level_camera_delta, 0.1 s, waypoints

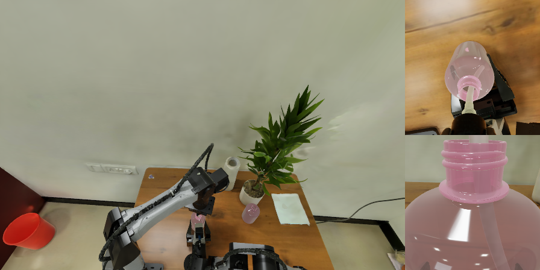R 4 843 250, -6 6 100, 100 1 6, 61. L 8 698 253, -2 100 5, 96 3 -26, 25. Camera 890, 2 72 69, 100 -3 0

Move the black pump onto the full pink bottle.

R500503499499498498494 L471431476522500490475
